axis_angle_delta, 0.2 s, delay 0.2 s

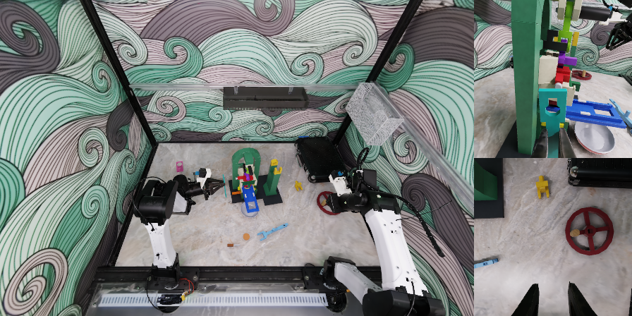R 235 -321 190, 46 6 -88, 14 -99 0, 30. L 358 124 132, 27 -96 1, -96 -26 11, 11. Camera -126 57 887, 64 0 -76, 0 -100 0

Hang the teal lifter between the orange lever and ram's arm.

right position: 0.0 0.0 0.0; rotation: 0.85 0.37 0.36 0.1; gripper: 3.1
left position: 0.4 -0.9 -0.7; rotation: 0.25 -0.74 -0.63 5.6; gripper: 0.0
